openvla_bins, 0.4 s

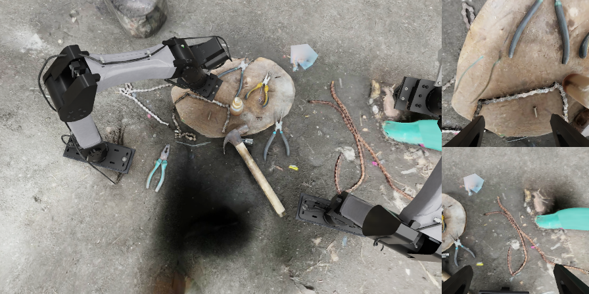R 443 -112 706, 10 -23 97, 97 22 -5, 92. L -52 -179 959, 16 9 98, 87 45 -19, 74. Camera 979, 0 -22 -98

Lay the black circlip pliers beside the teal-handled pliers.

128 128 128 128 128 128 255 156 107 131 136 132 136 208
